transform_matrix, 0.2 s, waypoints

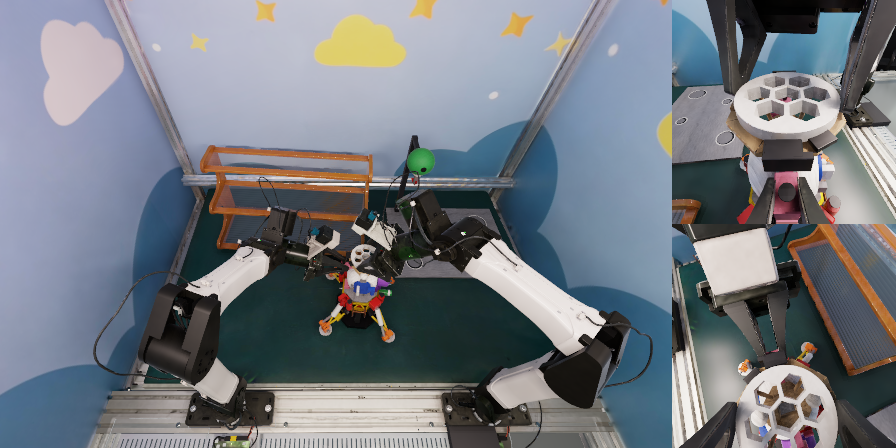R 267 -13 280, 27 66 -71, 92 -38 -1, 69. L 274 39 228, -10 -97 -24, -100 10 1, 16. Camera -138 74 882, 64 -2 -77, 0 -100 2
right matrix: 0.278 0.923 0.267 0.267 0.650 -0.385 0.655 -0.013 0.708 -0.009 -0.707 0.280; gripper: 0.069
left matrix: -0.014 -0.995 -0.097 0.274 -0.243 0.097 -0.965 0.039 0.970 0.011 -0.243 0.228; gripper: 0.016

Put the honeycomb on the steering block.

right matrix: 0.347 0.876 0.336 0.271 0.614 -0.483 0.624 -0.014 0.709 -0.011 -0.705 0.279; gripper: 0.056
left matrix: -0.013 -0.995 -0.097 0.274 -0.243 0.097 -0.965 0.039 0.970 0.011 -0.243 0.228; gripper: 0.011
